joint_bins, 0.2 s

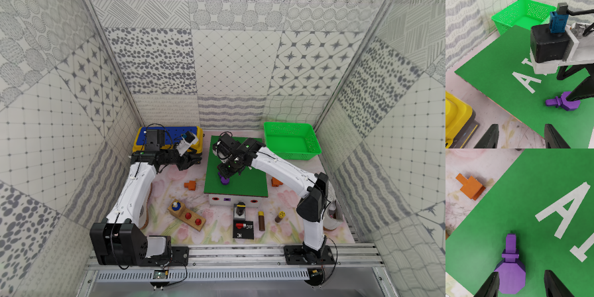R joints 52 114 116 -71 5 12, 297 46 202, 27 24 -93, 62 -78 -1, 45. L joints -1 75 71 -44 47 40, 327 175 278, 43 -76 -49, -87 -49 0, 45. Camera -132 80 886, 63 -2 -77, -1 -100 2

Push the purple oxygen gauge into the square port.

130 133 134 125 129 132 126 128 129 130 126 127 129 126
